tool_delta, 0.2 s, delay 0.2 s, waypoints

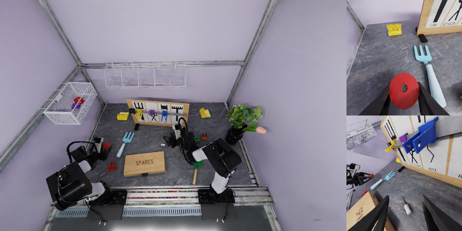R -44 773 461, -77 22 60, 63 42 65, 62. L -453 823 402, 22 51 83, 97 0 -25, 47. Camera 886, -1 77 63, 100 1 0

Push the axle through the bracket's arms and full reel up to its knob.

R472500490515471468501 L500501500500501500493
